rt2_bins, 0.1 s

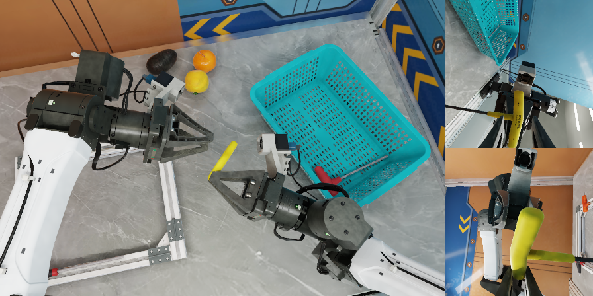R 294 -16 267, 53 83 18, 8 17 -98, 13. L 361 -4 273, -25 -92 -29, 7 -31 95, 31. Camera 160 7 774, 34 -8 -94, -20 -98 1

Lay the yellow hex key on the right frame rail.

0 128 128 128 128 128 128 255 128 128 128 128 128 128 169
